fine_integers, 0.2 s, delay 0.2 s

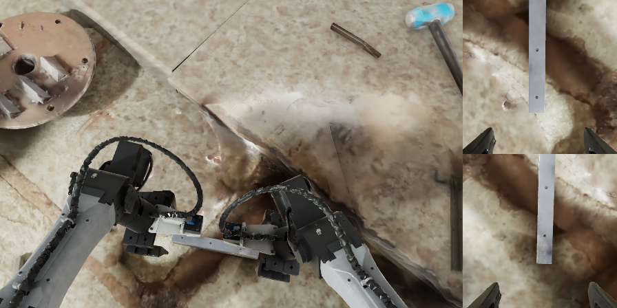R 195 -79 102, 5 38 -92, 99 -14 -1, 79. L 229 111 97, -8 -37 -93, -99 17 2, 79. Camera 68 -16 904, 38 0 -93, 1 -100 0
19543,-7943,10195,-21572,-18642,-4226,7928,22871,11051,9654,18230,-21461,3300,7932

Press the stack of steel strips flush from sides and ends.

19860,-7866,10468,-21699,-18541,-4375,8036,22949,10976,10027,18200,-21494,3568,7954
